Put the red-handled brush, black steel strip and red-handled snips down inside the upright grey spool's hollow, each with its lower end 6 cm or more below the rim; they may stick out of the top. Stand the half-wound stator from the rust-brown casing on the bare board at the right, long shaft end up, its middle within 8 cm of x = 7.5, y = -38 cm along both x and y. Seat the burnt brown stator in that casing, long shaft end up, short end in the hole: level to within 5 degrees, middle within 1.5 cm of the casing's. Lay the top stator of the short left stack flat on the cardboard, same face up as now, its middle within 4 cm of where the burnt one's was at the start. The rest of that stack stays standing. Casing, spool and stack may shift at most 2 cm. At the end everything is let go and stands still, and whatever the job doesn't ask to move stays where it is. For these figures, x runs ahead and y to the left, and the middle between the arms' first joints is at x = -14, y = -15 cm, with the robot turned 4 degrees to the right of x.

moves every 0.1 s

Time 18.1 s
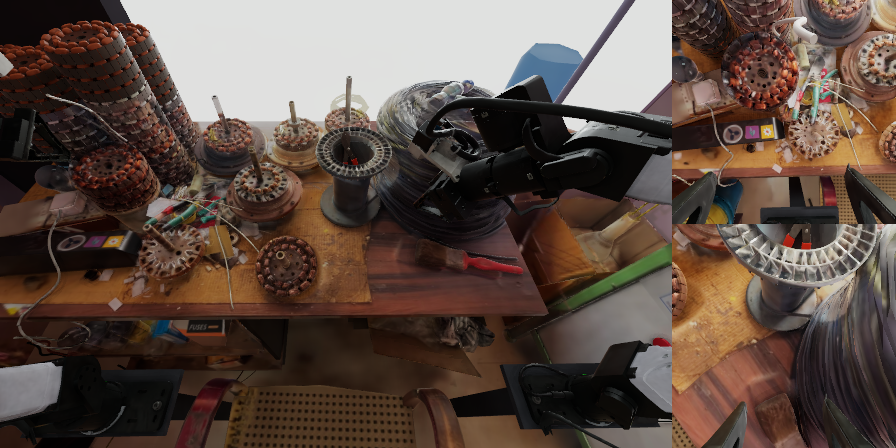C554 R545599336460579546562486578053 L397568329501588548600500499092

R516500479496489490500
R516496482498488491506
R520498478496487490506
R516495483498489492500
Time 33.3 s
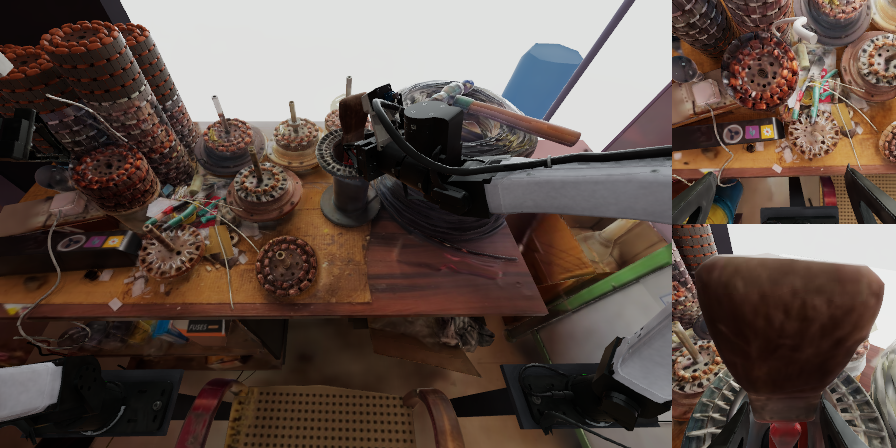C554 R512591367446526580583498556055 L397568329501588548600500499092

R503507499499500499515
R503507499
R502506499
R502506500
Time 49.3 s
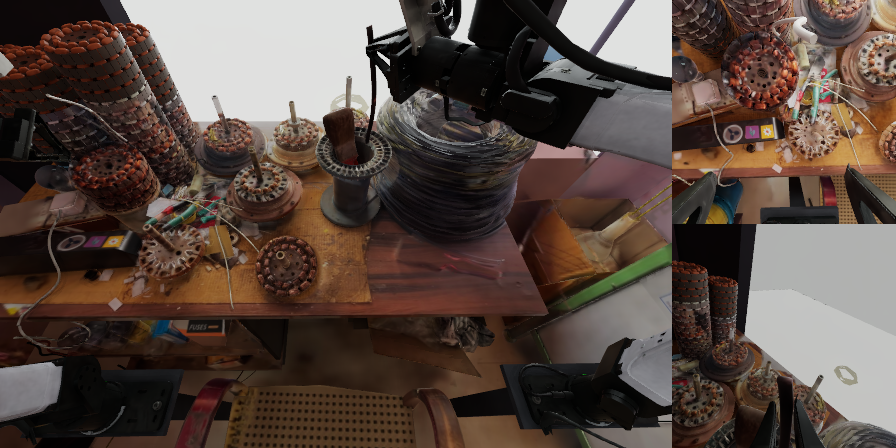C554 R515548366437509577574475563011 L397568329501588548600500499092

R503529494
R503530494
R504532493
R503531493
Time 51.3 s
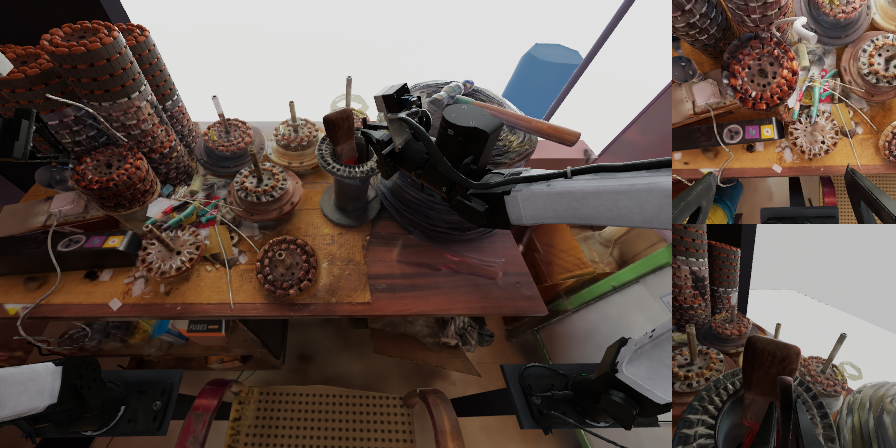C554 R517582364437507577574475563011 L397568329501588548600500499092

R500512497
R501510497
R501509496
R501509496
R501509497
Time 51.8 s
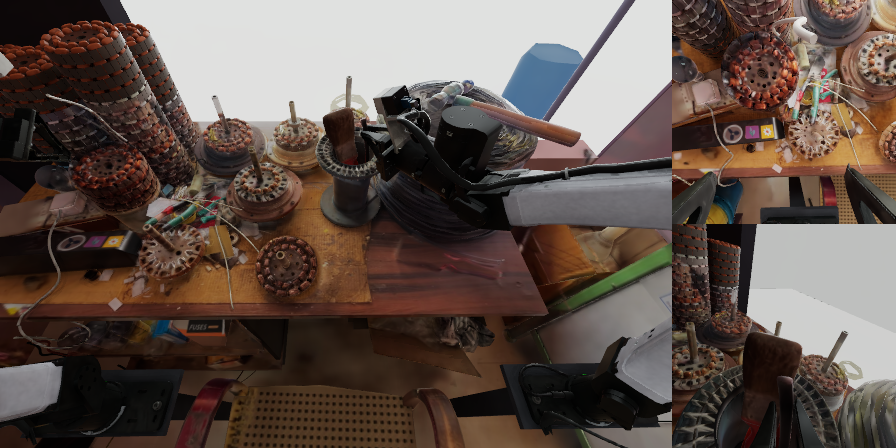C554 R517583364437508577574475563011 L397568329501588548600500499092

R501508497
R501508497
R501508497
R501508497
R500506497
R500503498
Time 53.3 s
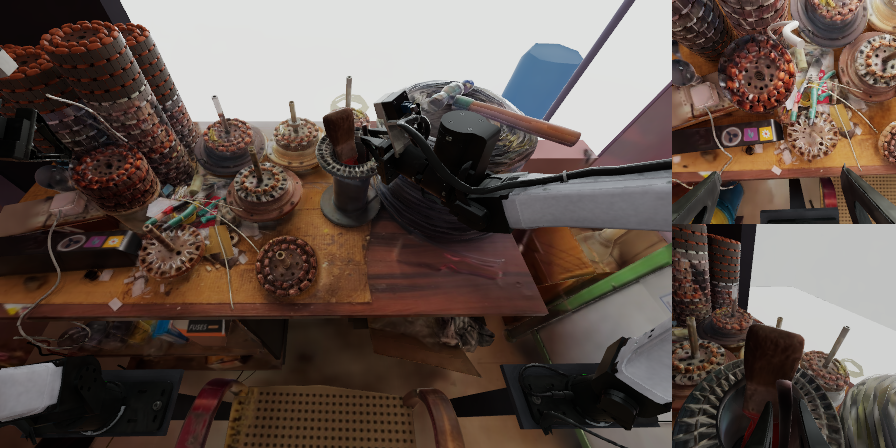C554 R517585364437509577574475563024 L400569330502587549600500495083

R500500499500500500517 L531503497505507498494
R506497492 L533503496505506498485
R512495485 L536505499506506497485
R517487480 L540508500506506497493
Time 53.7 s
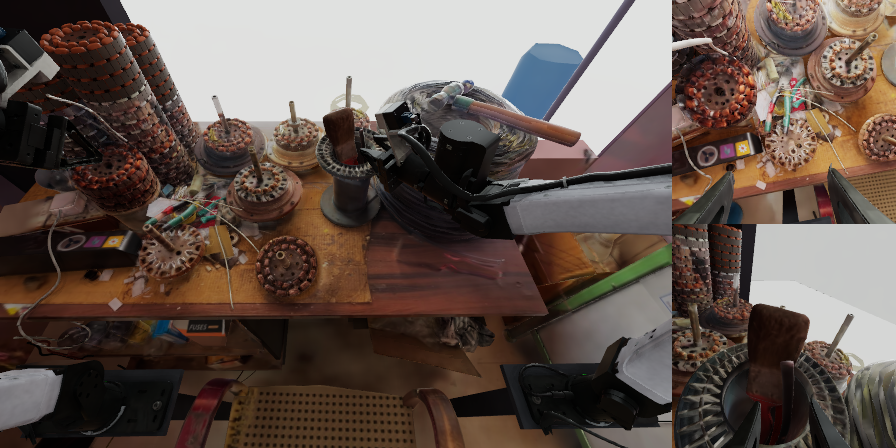C554 R519589361437513577573476564032 L414569330511583555598498483066

R514476483503500503500 L528507498504503498500
R516472481503500503500 L526509502504502498489
R520478477 L528511507505503498489
R524480473 L533515509505504498495
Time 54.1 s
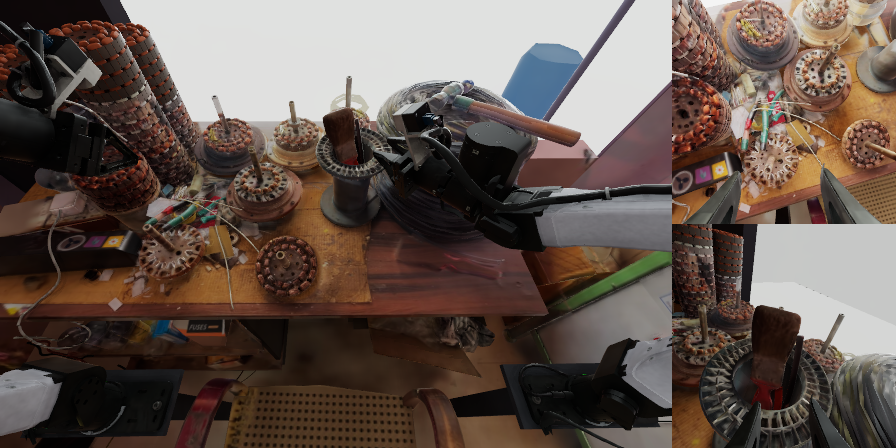C554 R525585355437512577573476564032 L426572332518579559597497474055

R518479479 L523513506503502499500
R520481480500502502507 L520515510503501499495
R524485478498503501507 L521516516504502499495
R530483474497505501500 L525522519503503500500
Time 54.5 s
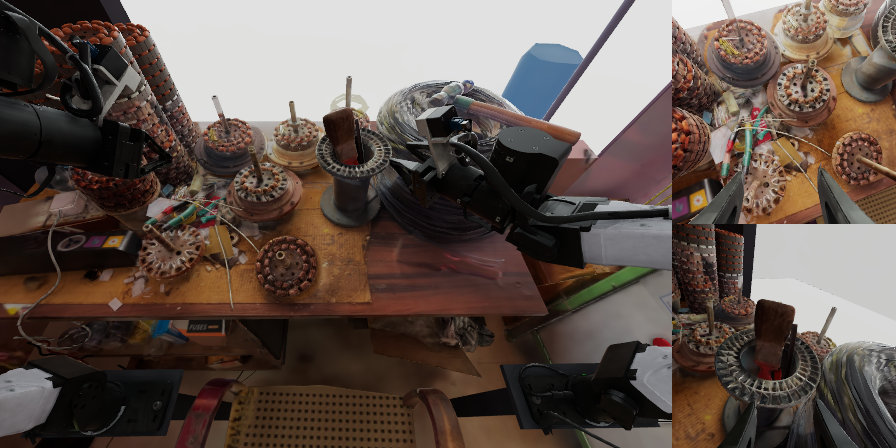C554 R532583348438515577574477563039 L435575337524574563595497468051

R523480480499504502500 L518521514
R525481481498506502509 L516525517499501501500
R528487479495507501509 L516524523501502500500
R534487475494509501505 L519529527501503500500
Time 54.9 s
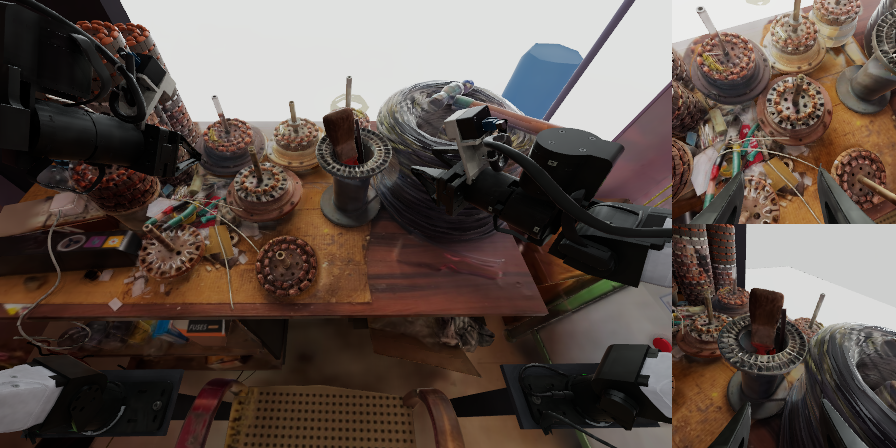C554 R540582342442520579577480561047 L441580344526571565594497465051

R526482482497508503500 L515526518
R527483482497508503510 L516526517499503501500
R530489480494509502510 L518525521501504500500
R535486476493510502505 L521529526501504501500
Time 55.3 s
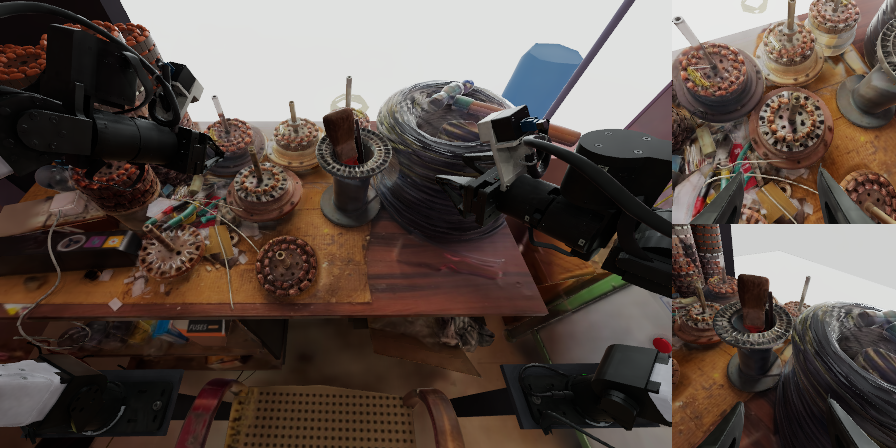C554 R551580334450529582582484555057 L447587354529568567593497463051

R527483482496508503500 L516528517499504502500
R527480483497508504510 L515527515499504502500
R530479481496509503510 L514524517500504501500
R534474477496510504505 L517528520500504501500
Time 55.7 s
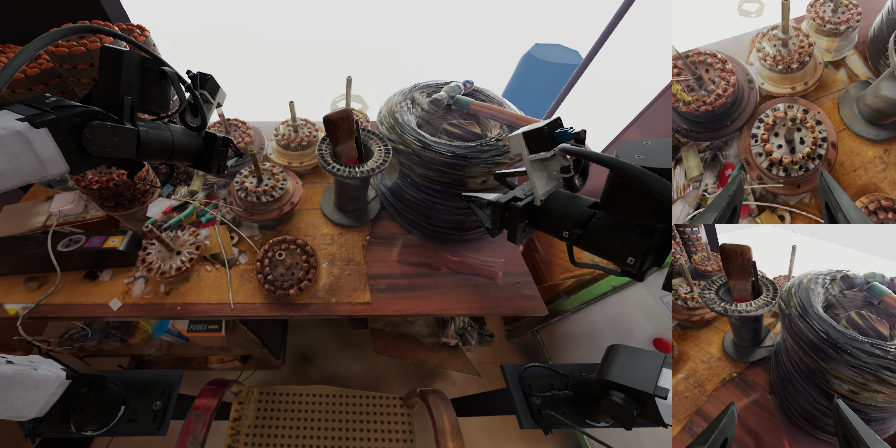C554 R561582327458540582586488550066 L452593361530567568592498461051

R524469485500508506500 L513525513498504501500
R525470485500509506510 L511522510498504501500
R529476481496509504510 L511519511499503501500
R535475477495510504505 L512520514
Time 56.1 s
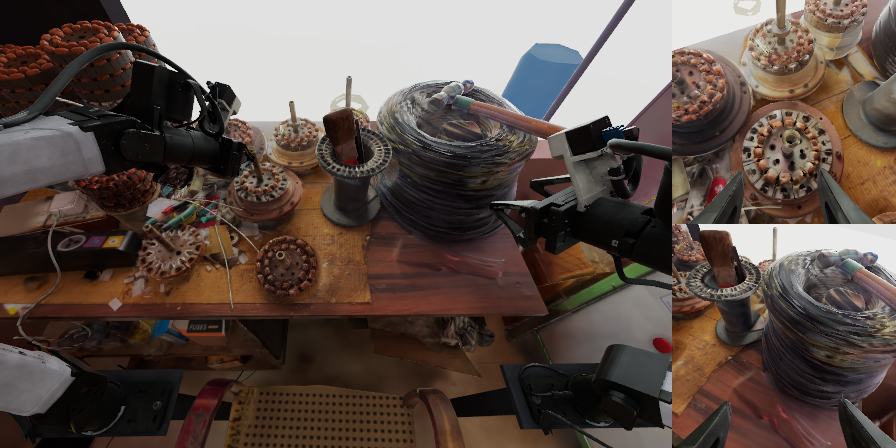C554 R570579320466547581590491543076 L455600366531568566591498459051

R525472484500508505500 L510517510
R526474485500508505510 L509512511
R530479483497509503510 L509507513
R531480482497509503505 L510507513
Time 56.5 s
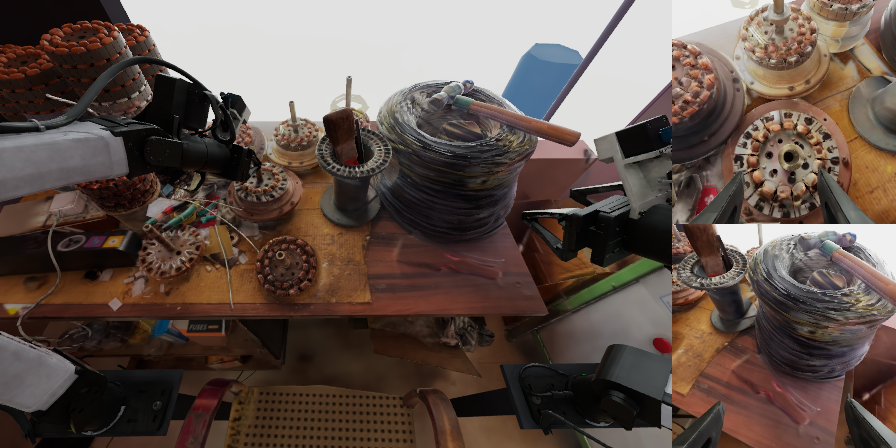C554 R578576314471552580593494537085 L456607368531570565591498459051

R528477485499509504500 L509505513
R520480490501507504500 L508499511503502499500
R517482492501506503506 L507495508503502499500
R518484492501506503506 L506494505502502499500
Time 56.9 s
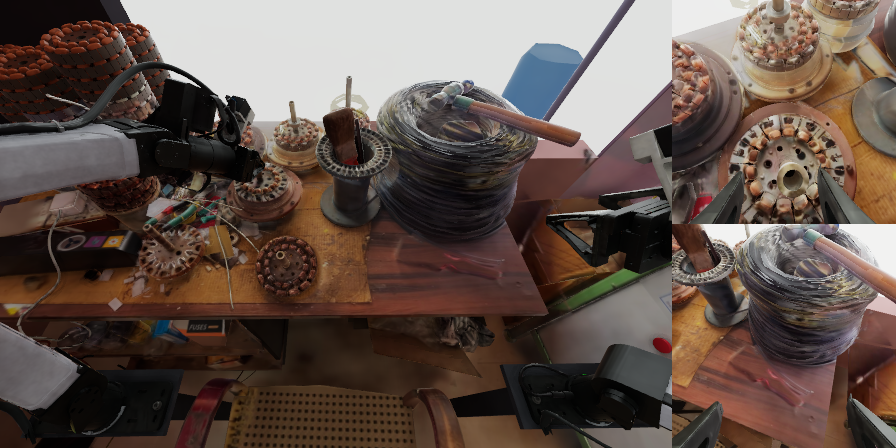C554 R584575310475556579595497532089 L457608370531570565591498459051

R518483492501506503500 L506495505
R515483493502504503500 L506495505
R512485493502503502500 L505495505
R511486492501502502500 L505495504
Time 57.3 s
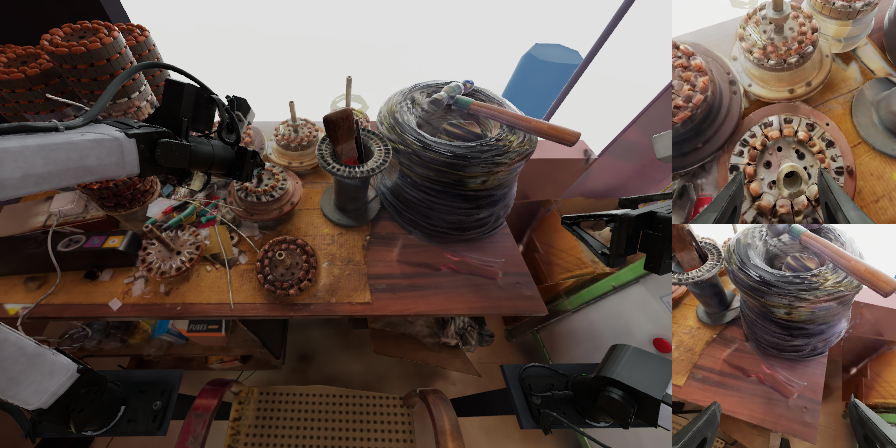C554 R588574308479558579596497528090 L457608370531570565591498459051

R511486492501502502500 L505495504
R511485492501502503500 L505495504
R507487493502501503500 L505495504
R504487495503500502500 L505495504
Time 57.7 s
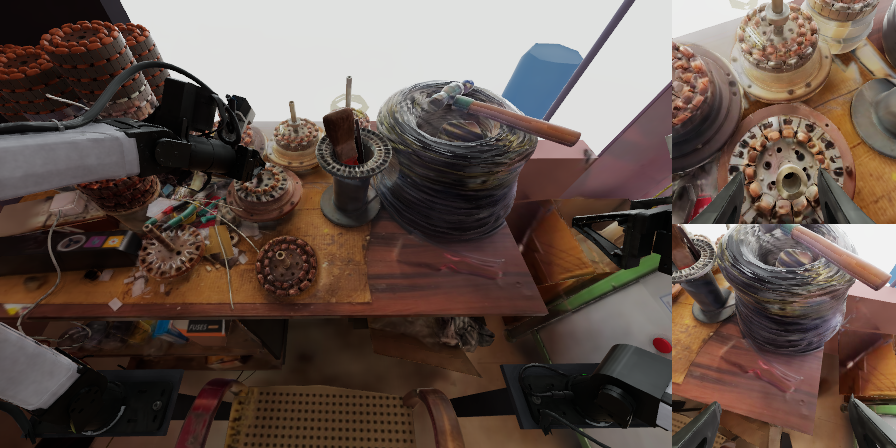C554 R590573307481559578597498525090 L457608371531569565591498459051

R503488495503500502500 L504496504
R503488496503500502500 L503498502
R504488496503500502500 L502499501
R503488496503500502500 L502500501
R503488496503499502500 L502499501
R503488496503499502500
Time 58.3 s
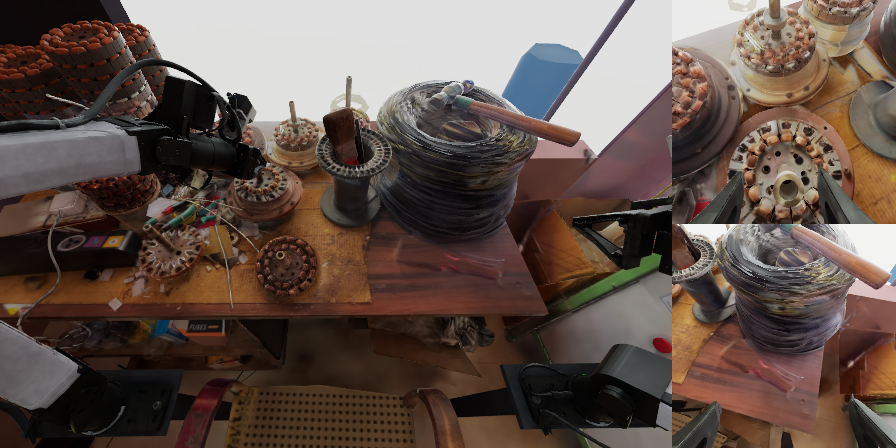C554 R590573307481559578597499525090 L458607371532569565591498458051

R503488496503499501500 L502499501
R503488496504499501500
R503488496504499501500
R503488496503499501500
R503488496503499501500
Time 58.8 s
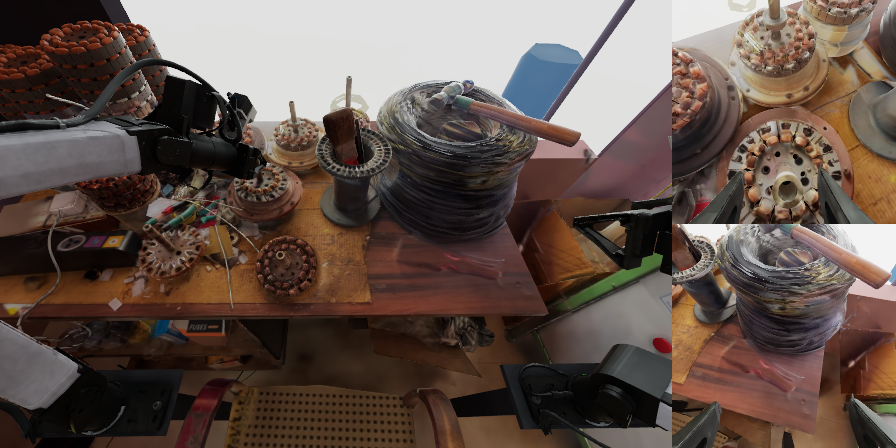C554 R590573307480559578597499525090 L458607371532569565591498458051

R502488497503499501500
R503489497503499501500
R503489497503499501500
R503489497503499501500
R502489496503499500500
R502489496504499500500
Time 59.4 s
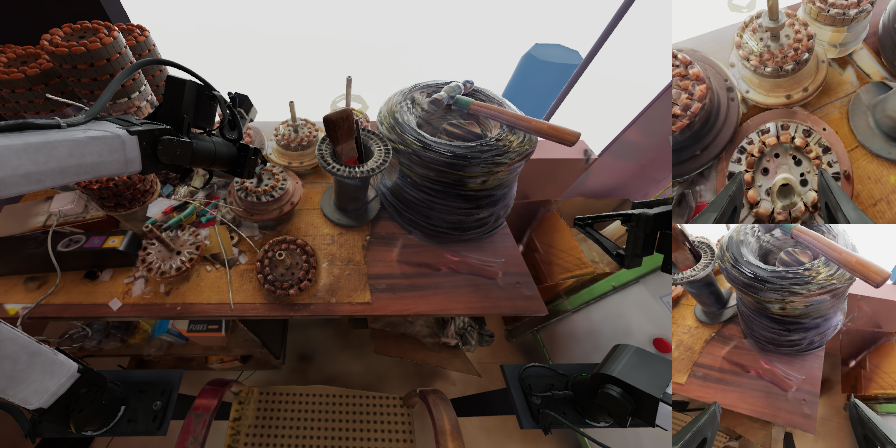C554 R590573307480559578597500525090 L459607372532569565591498458051

R503489497504500500500 L501500501
R504489497504500500500 L502500503
R504489497503500501500 L502500502
R504489497503500501500
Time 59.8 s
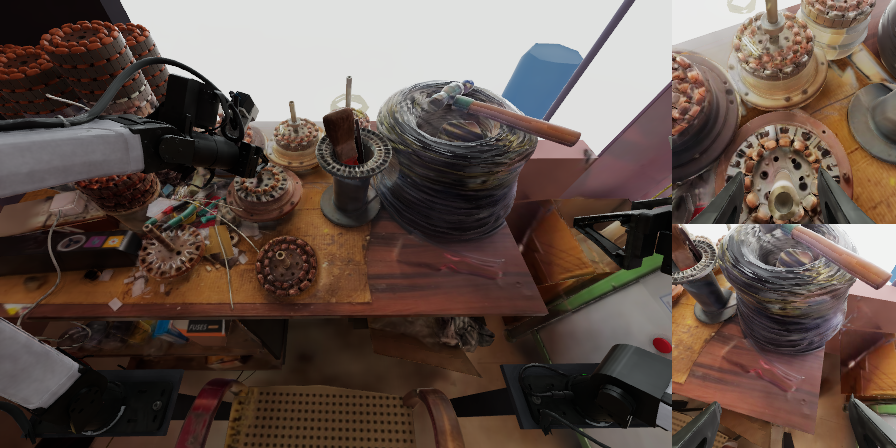C554 R590573307480559578597499525090 L459607372532568565590498457051

R503489497503500501500 L500500500500500500460
R503489497503500501500 L499500500500500501460
R503489497503500501500 L499501500500500501471
R503489497503500501500 L499500500500499501485
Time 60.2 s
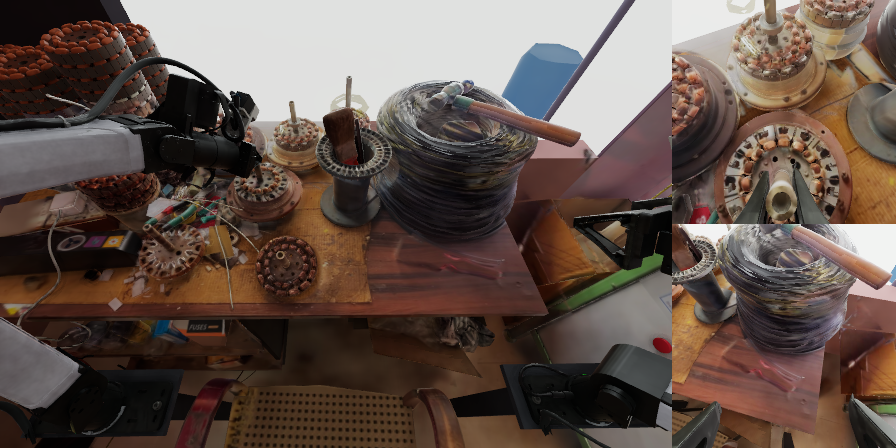C554 R590573307480559578597499525090 L459607372533568565590498457015

R503489497503500501500 L499500500500500501486
R503489497503500501500 L499501500500500501486
R504489497503500501500 L502477507506500498490
R504489497503500501500 L505454514512500495490
R503491497503500500500 L504433512511500495490
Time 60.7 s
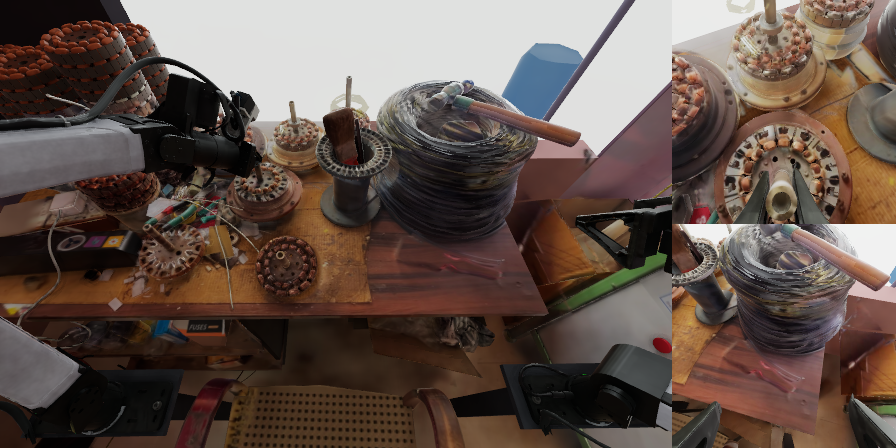C554 R590572307480558579597499525090 L459607372532569564590498457015

R503492497 L503413510511500495490
R503492498 L503415510513500494490
R503492498 L505420514518499493490
R503492498 L505428515519499492490
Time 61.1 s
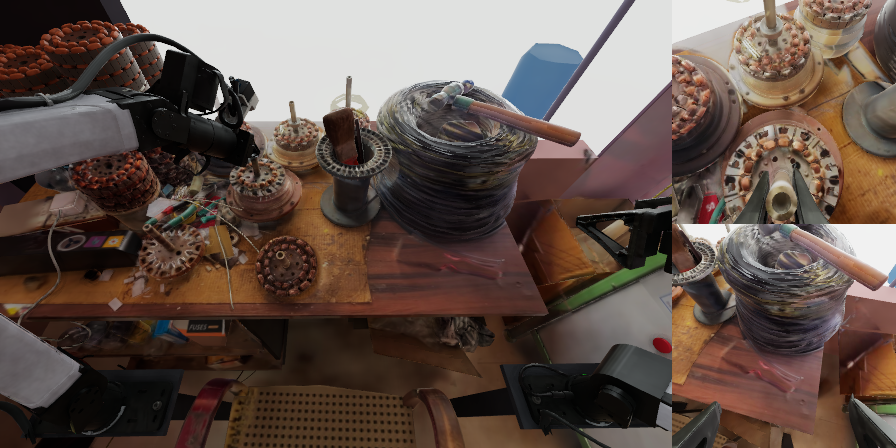C554 R590572307480558579597499525090 L459602372531573561590498457015

R503492498 L503419510516499493490
R503492498 L502421510516499493490
R503492498 L503422512518499493490
R502492498 L504428513519499492490
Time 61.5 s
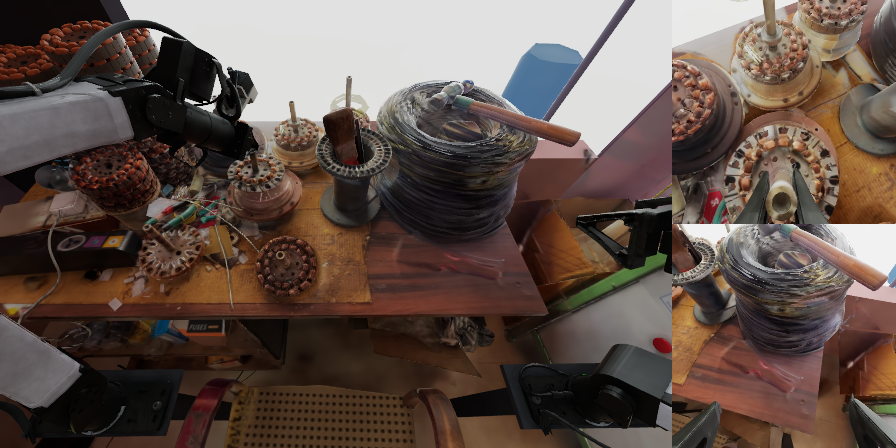C554 R590572307480558579597499525090 L459598372531574560590498457015

R502492498 L502417509517499493490
R503492498 L502419508516499493490
R503492498 L502421510518499493490
R503492498 L503429511519499492490
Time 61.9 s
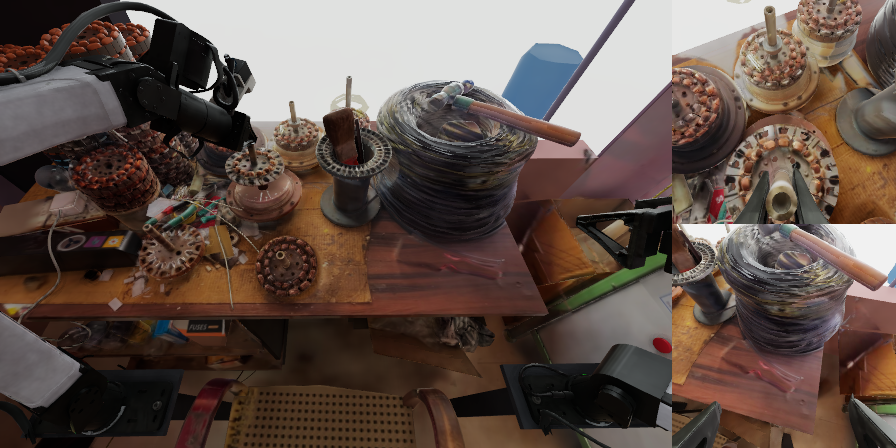C554 R590572307481558579597499525090 L460593372531573560590498457015

R502492498 L505436494516501493490
R502492498 L508438478514503494490
R503492498 L508439476514503494490
R503492498 L508435467515504493490
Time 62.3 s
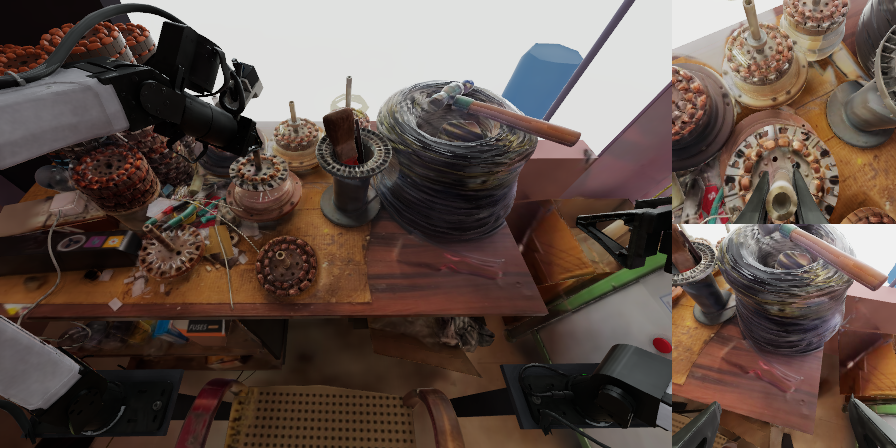C554 R590572307481558579597499525090 L464594367533575558588498453015

R503492498 L507431463516504492490
R502492498 L502430472516502492490
R502492498 L503431470516503491490
R503492498 L500437480516501491490
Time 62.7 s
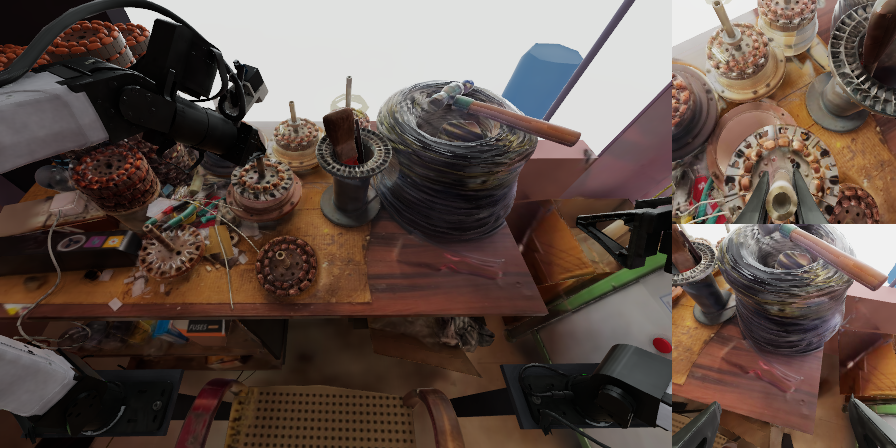C554 R590572307481558579597499525090 L467590358537574556585498447015

R503492498 L504441474514501491490
R502492498 L510442468514503492490
R502492497 L515442461513504491490
R503492498 L510442470513502490490
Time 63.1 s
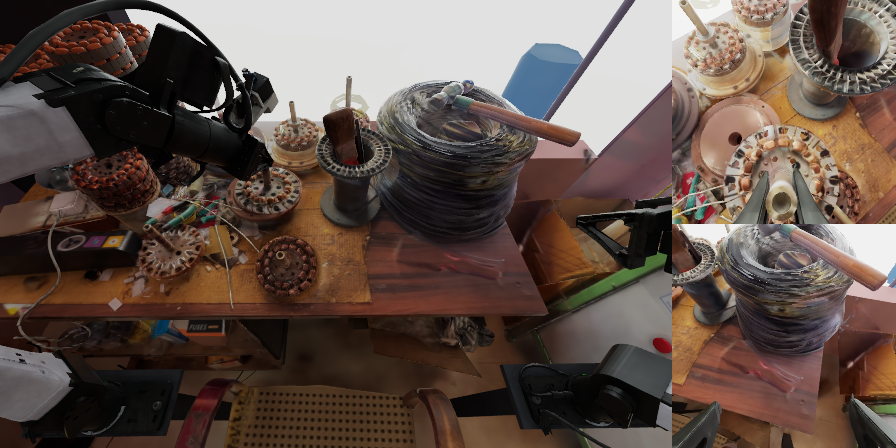C554 R590572307481558579597499525090 L472589349539574554581499442015

R503492498 L511443473513502489490
R502492498 L514445473513502489490
R502492498 L516447471512502490490
R503492498 L511448477511500489490
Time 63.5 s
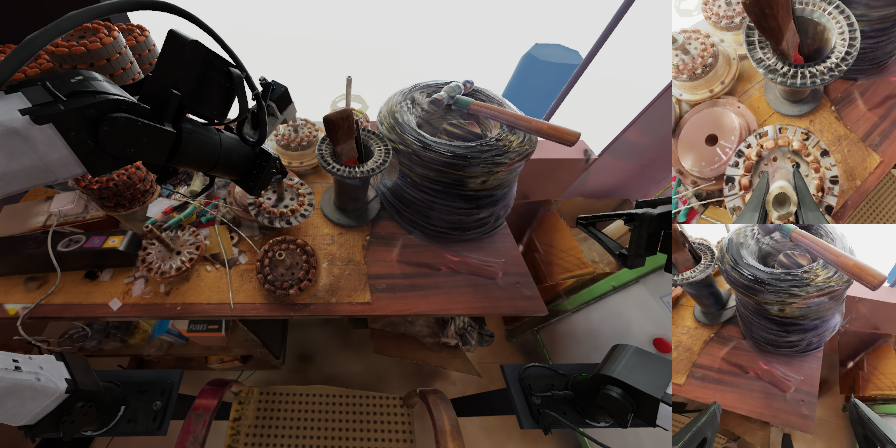C554 R590572307481558579597499525090 L482587339545574550575499434015

R503492498 L513449478511501488490
R502492498 L517448479511501488490
R502492498 L521448478512502488490
R503492498 L515448485511500488490
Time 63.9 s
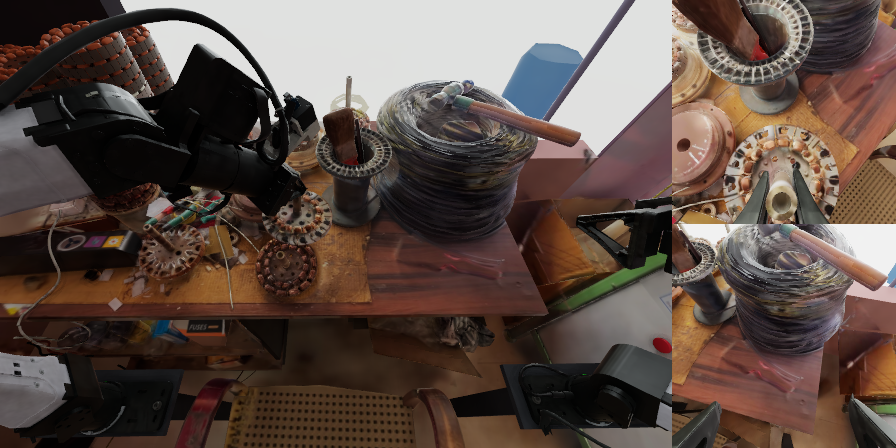C554 R590572307481558579597499525090 L490587330548574546570499428015

R503492498 L519450488510501487490
R502492498 L525451490510501487490
R502492498 L531453491510502487490
R503492498 L527452496510500486490
